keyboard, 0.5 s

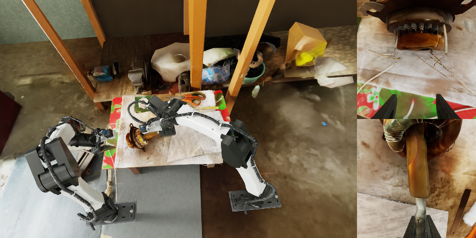R -90 804 401, -24 96 15, -22 -21 95, 13. L -338 846 361, 65 73 22, 20 11 -97, 51. Camera 904, -2 87 50, 100 3 0

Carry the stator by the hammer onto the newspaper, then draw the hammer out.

R> a11 f5 s2 x13 L> d8 f7 w1 l3 x1
